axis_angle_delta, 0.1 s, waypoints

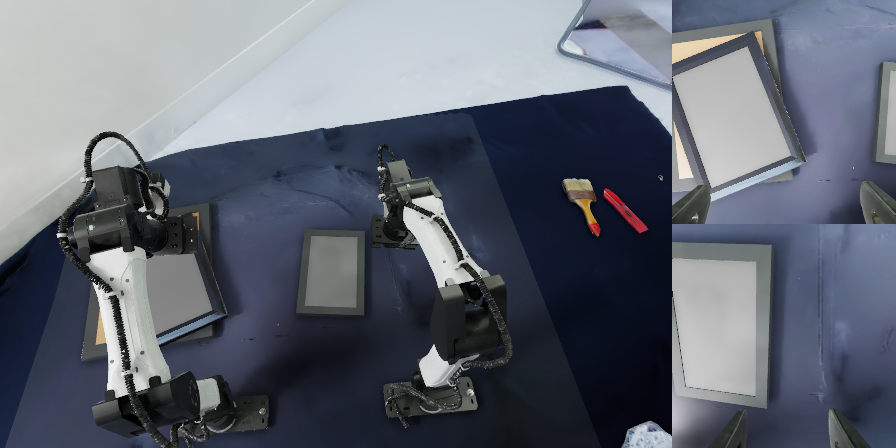R 313 -167 164, 18 12 -98, -6 -99 -13, 51. L 274 276 315, 49 2 -87, 0 -100 -2, 94. Camera -172 -28 982, 56 -3 -83, -8 -100 -2

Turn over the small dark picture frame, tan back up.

right position: 0.9 2.5 -3.7; rotation: -0.18 0.88 -0.44 5.4; gripper: 5.1
